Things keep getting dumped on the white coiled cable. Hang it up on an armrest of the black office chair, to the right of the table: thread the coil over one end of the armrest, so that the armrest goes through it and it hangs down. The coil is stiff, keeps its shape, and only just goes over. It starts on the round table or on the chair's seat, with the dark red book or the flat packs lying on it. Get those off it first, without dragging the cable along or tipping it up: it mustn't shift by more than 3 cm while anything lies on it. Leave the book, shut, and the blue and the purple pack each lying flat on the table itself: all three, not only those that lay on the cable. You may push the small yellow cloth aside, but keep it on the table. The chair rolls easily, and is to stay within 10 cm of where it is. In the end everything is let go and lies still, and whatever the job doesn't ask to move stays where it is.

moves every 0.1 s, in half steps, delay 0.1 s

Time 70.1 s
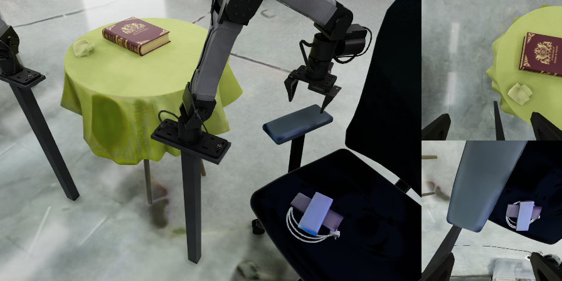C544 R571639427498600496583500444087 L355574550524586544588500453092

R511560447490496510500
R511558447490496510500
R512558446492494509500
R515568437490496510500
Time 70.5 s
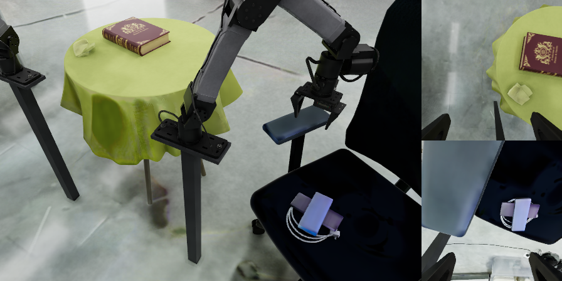C544 R575648419496600493583499444087 L355574550524586544588500453092

R508558447491496512500
R507558445492496509500
R510558446493494508500
R513566436493496508500
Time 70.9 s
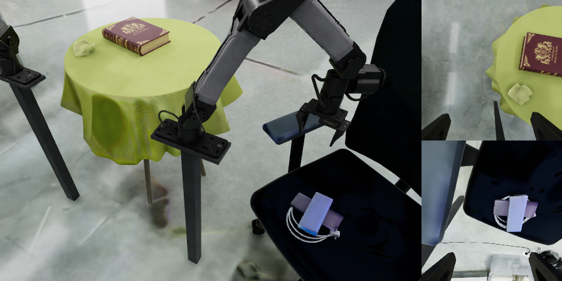C544 R579656411495599491582499443087 L355574550524586544588500453092

R504558445493496510500
R502558446493496508500
R507556445494494505500
R511564437494494505500
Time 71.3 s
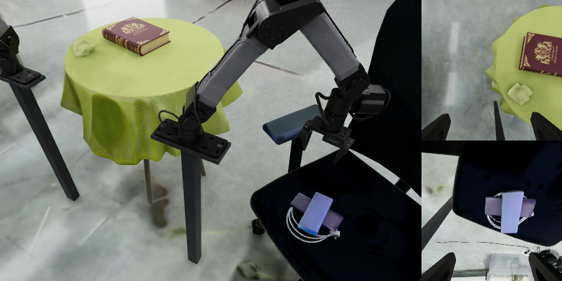C544 R581665403495599489582498443087 L355574550524586544588500453092

R501556444494496509500
R501560444494496509500
R505558446494494505500
R512560442495494504500
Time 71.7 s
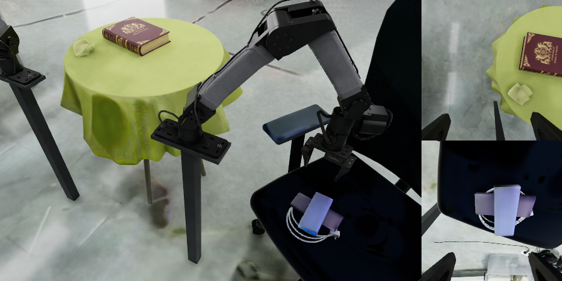C544 R582674395493599488582499443087 L355574550524586544588500453092

R510550446495496504500
R508548457495496504500
R506544471495496504500
R503542478495494504500
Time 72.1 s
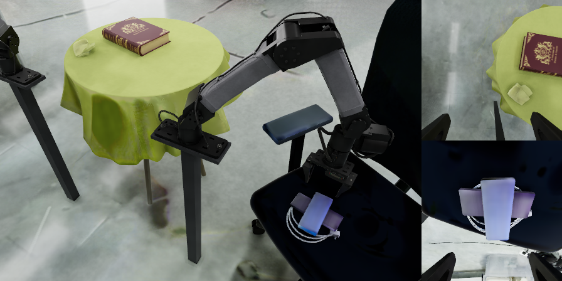C544 R583682388493599486582497442087 L355574550524586544588500453092

R499540478496496505500
R497530480496498505500
R497526480496498505500
R497522482496498505500
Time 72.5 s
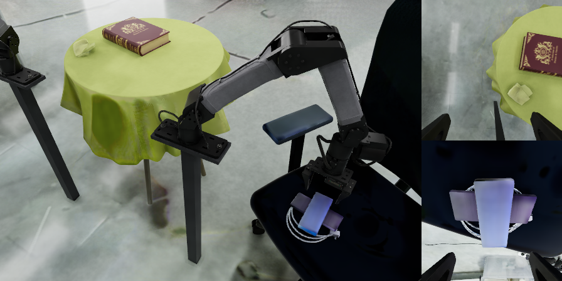C544 R584687386494599485582497443087 L355574550524586544588500453092

R495524484496498505500
R494524485498498507500
R493526483498498507500
R492522486498498507500
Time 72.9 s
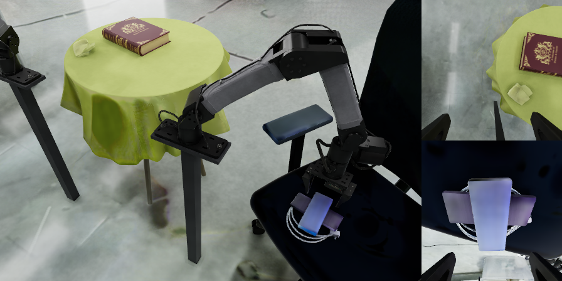C544 R584690385495599485582496443087 L355574550524586544588500453092

R492516489498498507500
R493510490498498507500
R491508492499498508500
R490508493499498508500
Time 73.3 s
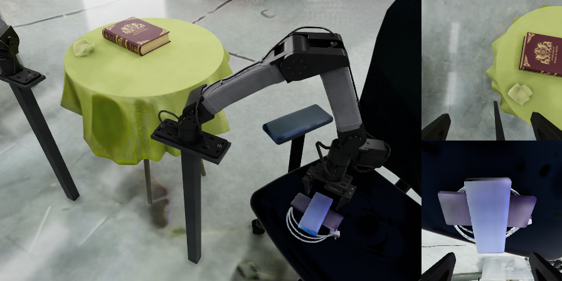C544 R585690384495599485582495443087 L355574550524586544588500453092

R488508491499498508500
R485508493499498508500
R485506496499498508500
R487502499500500507500
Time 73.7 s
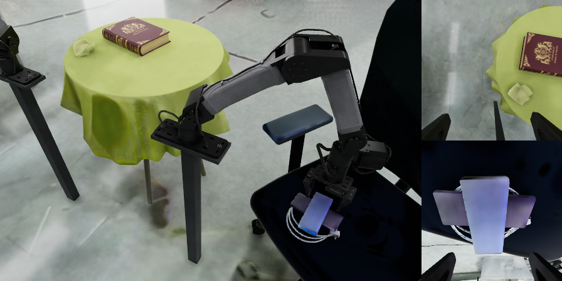C544 R584692383494599484583496444087 L355574550524586544588500453092

R491500502
R493498500
R494500502
R496500501
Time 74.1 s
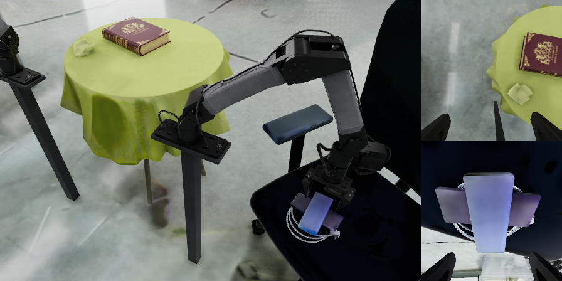C544 R583691383492598484583498444087 L355574550524586544588500453092

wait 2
R500524503497500500500
R500546503496500501500
R501562502
R511562502496500495500
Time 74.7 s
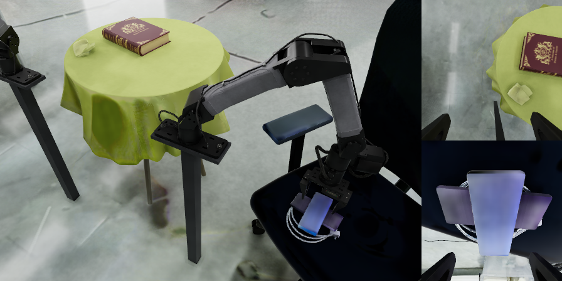C544 R580697383487598484583502444087 L355574550524586544588500453092

R522546499496500491500
R530532497496500488500
R533522498496500488500
R529516499496500488500
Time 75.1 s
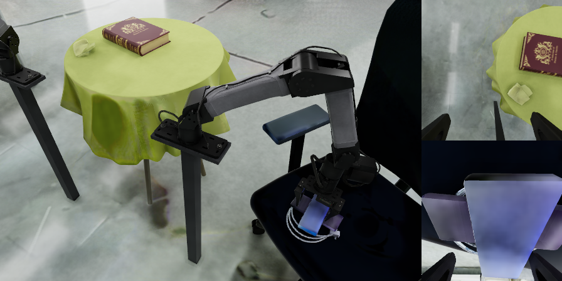C544 R580704383487598483583502444087 L355574550524586544588500453092

R524510499497500490500
R521506502497500490500
R518502501498500491500
R518502501498500491500
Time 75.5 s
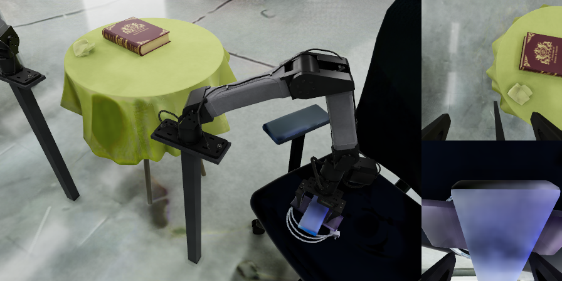C544 R581705383488598483583500444087 L355574550524586544588500453092

R517502503498500494500
R517502503498500494500
R514502502498500494460
R511502502498500494460
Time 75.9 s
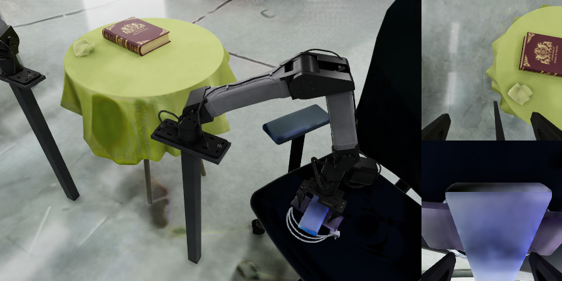C544 R582705382490598482583499444069 L355574550524586544588500453092

R507502502499500496476
R502502503499500498487
R502502503500500497487
R502502503502500499487
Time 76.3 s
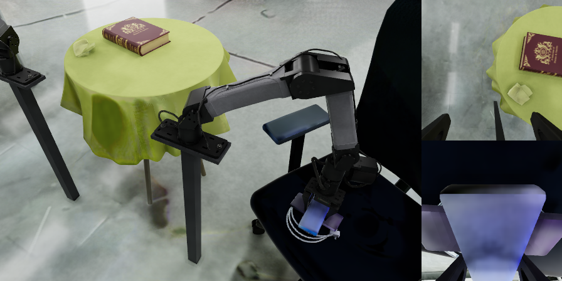C544 R583705382491598481583497444058 L355574550524586544588500453092

R500480503
R499460506
R498422507
R496384508
R504388505
R510410503
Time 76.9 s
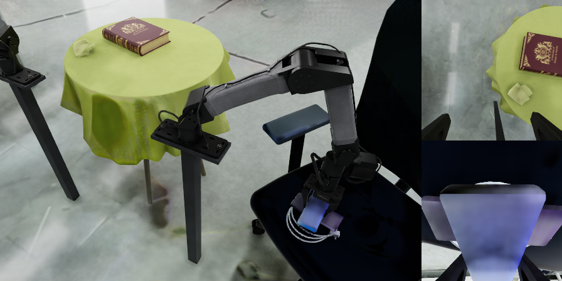C544 R583697383492598481583496445058 L355574550524586544588500453092

R497448502
R481470504503502508490
R484472505502502506490
R485472503502500506490
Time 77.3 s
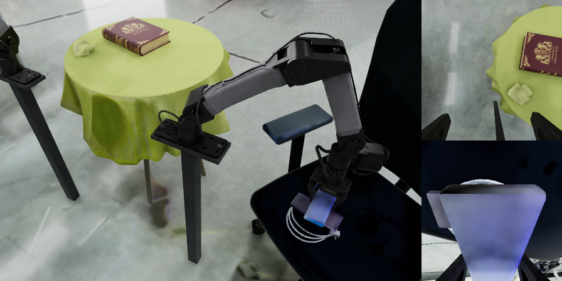C544 R584694383493598481583495444058 L355574550524586544588500453092

R490474503
R497476502
R501482502
R498492501
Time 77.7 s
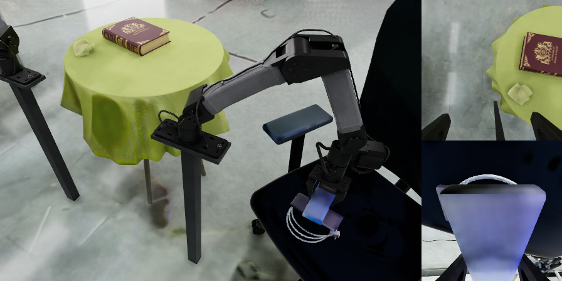C544 R583690383491598482583497444058 L355574550524586544588500453092

hold
R497504500
hold
hold
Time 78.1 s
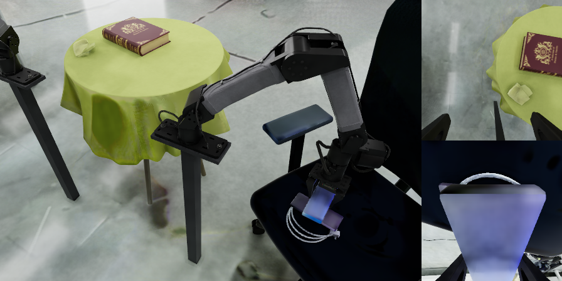C544 R583690383491598482583497444058 L355574550524586544588500453092

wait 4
R505480516499506498490
R506456535498510497490
R505422564495518494490
R504392584494526492490
R490380594494532492490
R474384593494538495490
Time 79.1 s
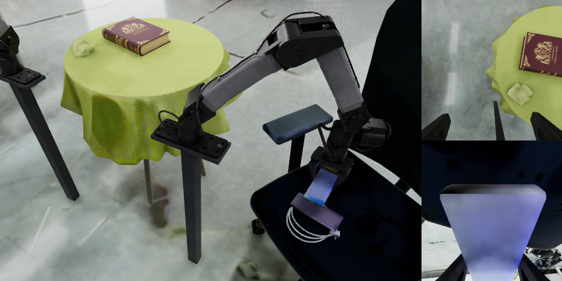C544 R585676397495598481579492440058 L355574550524586544588500453092

R455396590493542498490
R442402587493544500490
R432408587493544500490
R426410589493546500490
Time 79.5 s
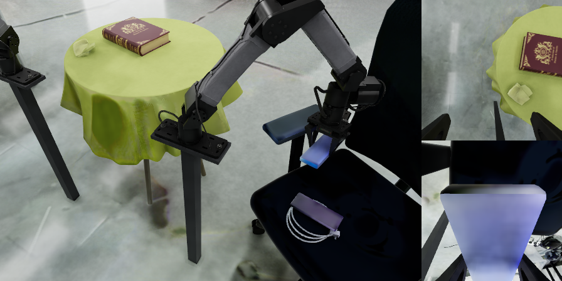C544 R580660414496598480570489429058 L355574550524586544588500453092

R427426576493542500490
R429440565494540502490
R434452556496538501490
R450466537497532502490
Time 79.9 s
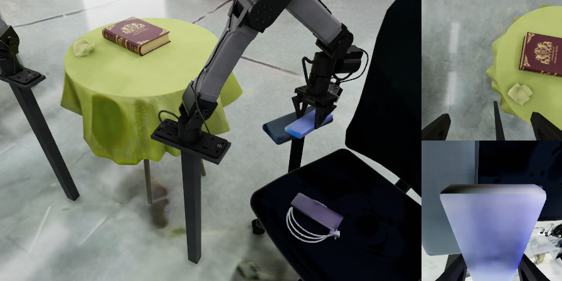C544 R571649427494597478559485421058 L355574550524586544588500453092

R450470540497530502490
R444472546497530502490
R438468558498530501490
R450470547500524500490
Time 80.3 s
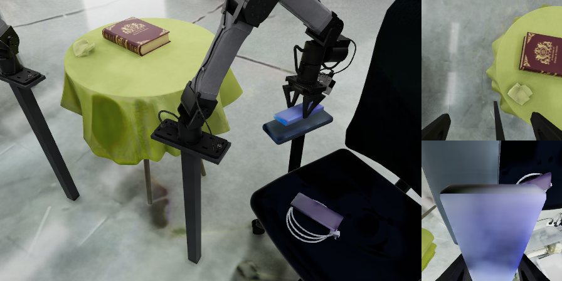C544 R564646435492597476551484415058 L355574550524586544588500453092

R449472545498526501490
R444476546497530502490
R436478555497532502490
R450478547498526501490
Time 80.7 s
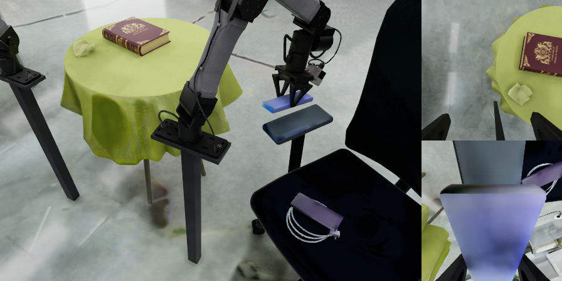C544 R556643443490597476543483412058 L355574550524586544588500453092

R450478547498526501490
R448476548497530500490
R441476558497532500490
R454478549499524498490
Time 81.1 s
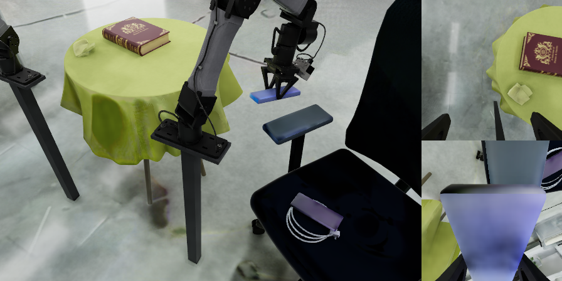C544 R547642451487596475536481408058 L355574550524586544588500453092

R453480547500526500490
R449482545497530500490
R439480555497532500490
R452482546497526500490
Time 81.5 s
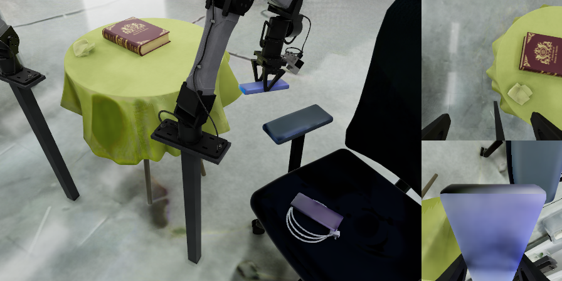C544 R539641459486596476527480406058 L355574550524586544588500453092

R449486545498526501490
R446488545496528501490
R436490552494530502490
R446492545494524502490
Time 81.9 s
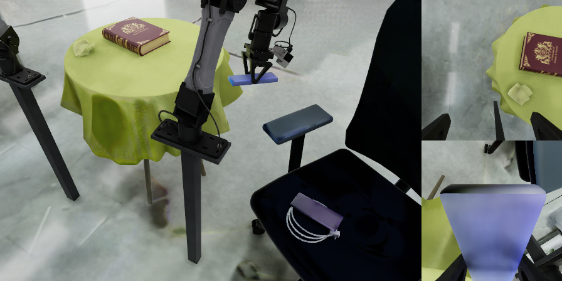C544 R531639467486597478519481404058 L355574550524586544588500453092

R444498541495526504490
R441504541491530504490
R433506547491532504490
R444506541491526504490
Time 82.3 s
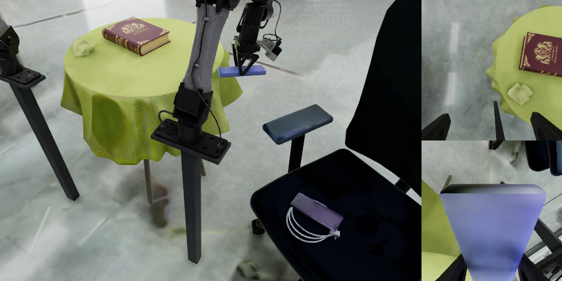C544 R522637475486597480511482402058 L355574550524586544588500453092

R438510538491526504490
R437508539491528504490
R429508545491530504490
R438510538491524504490
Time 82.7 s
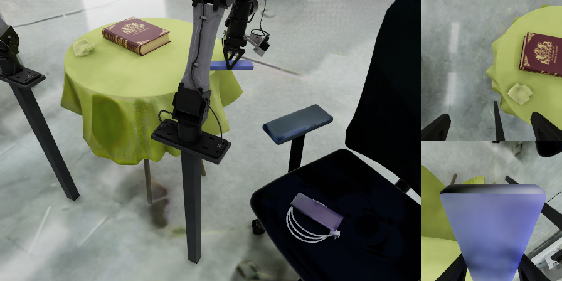C544 R513637483485597482503483402058 L355574550524586544588500453092

R436510535491526504490
R435510533491528504490
R425510540491528504490
R438512533492524506490
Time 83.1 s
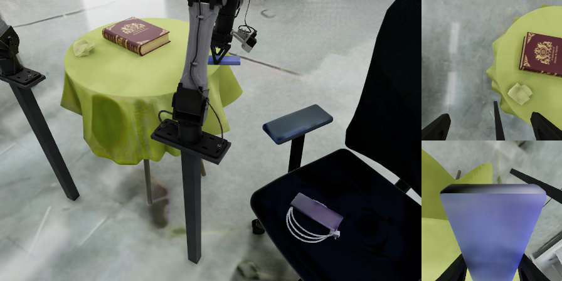C544 R502636489484597484495483402058 L355574550524586544588500453092

R435514533492524506490
R433516530492526506490
R424516539494528505490
R433516534494522505490
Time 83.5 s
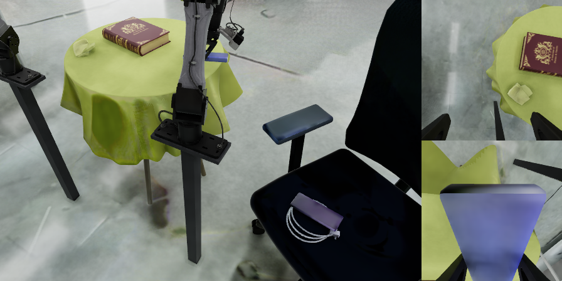C544 R492636494482597485488482402058 L355574550524586544588500453092

R432522535494524505490
R432530535494526505490
R427534536496526505490
R433534534496520505490
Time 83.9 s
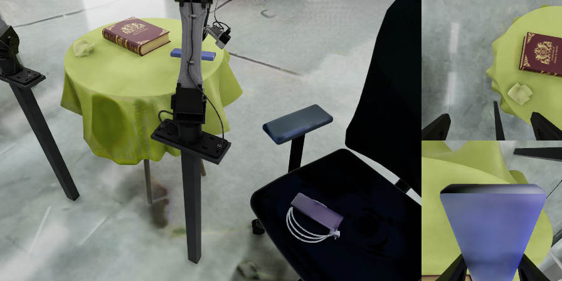C544 R481637497480597485481481404058 L355574550524586544588500453092

R451542528499518506490
R472550526498516504490
R483556520498514504490
R483560510494510505490
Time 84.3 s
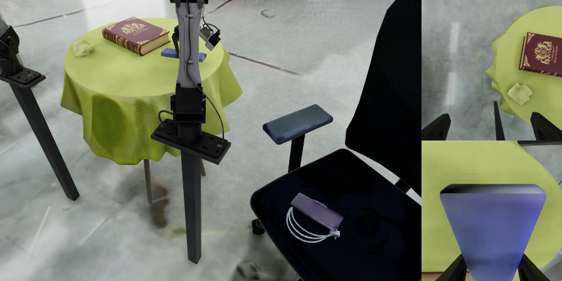C544 R476640501479597489476484404058 L355574550524586544588500453092

R482560503492508503490
R482554503492508503490
R484550502494506505490
R487550502494506505490
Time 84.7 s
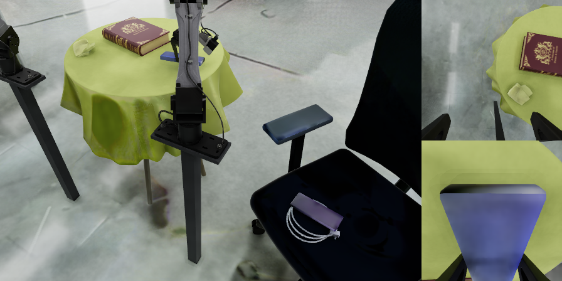C544 R474644501478597489475484405058 L355574550524586544588500453092

R487550499491506504490
R486548498491506504490
R488542497492506503490
R489538496492506503490
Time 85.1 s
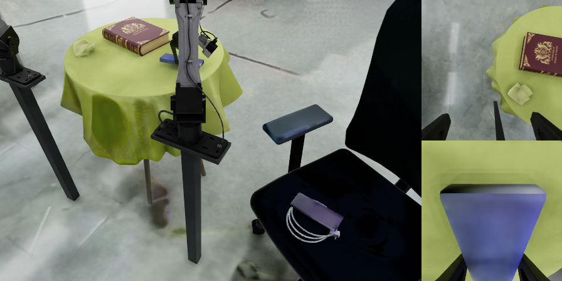C544 R473646502478597489474483405058 L355574550524586544588500453092

R490534497492504503490
R493530498492504503490
R492530496492504503522
R492530496492504503522
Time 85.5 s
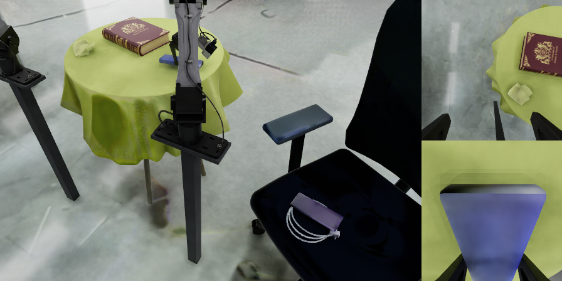C544 R473647502478597489474483405062 L355574550524586544588500453092

R493526498492504503516
R495518496494502502500
R497508500
R499508498
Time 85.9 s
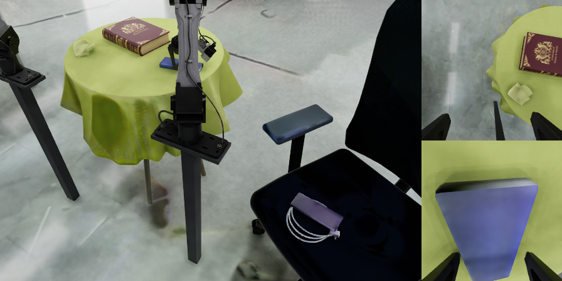C544 R472650502477596487472481406078 L355574550524586544588500453092

R499508498
R499508498
R499506498
R499506498
R499506498
R499506498
R499506498
R499506498
R499506498
R499506498
R499506498
R499506498
R499506498
R502486503
R506466505
R541440502498502501500
R576416496
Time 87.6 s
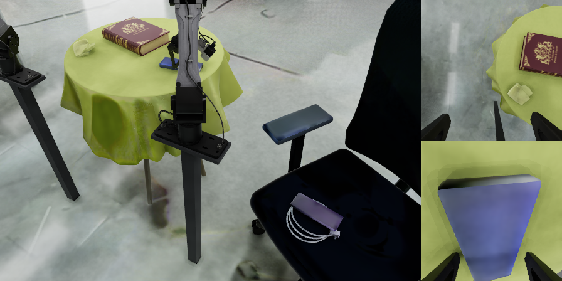C544 R472649503476596486472479406078 L355574550524586544588500453092

R601420483499504498500
R611432473
R605444460499500496500
R572446467502494493500
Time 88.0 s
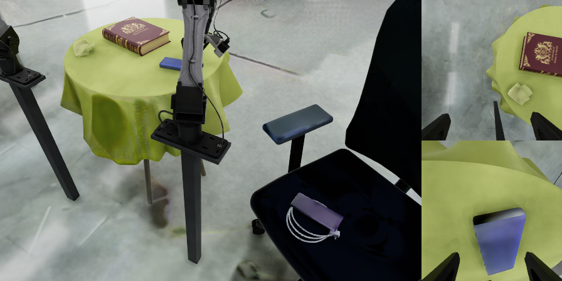C544 R487645502473595485466476409078 L355574550524586544588500453092

R570448463504494492500
R577450456504494492500
R592450447503496490500
R583450454504496489500
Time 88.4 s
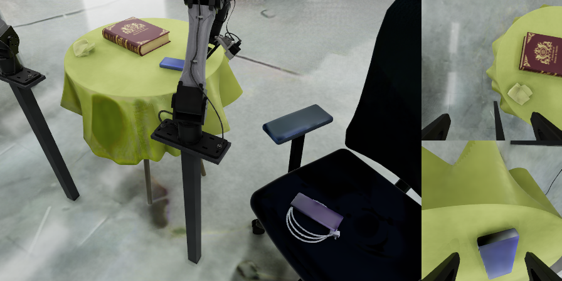C544 R496645498472595485465475410078 L355574550524586544588500453092

R583450451504496489500
R580452446504494489500
R585454440504494489500
R574454448504494489500
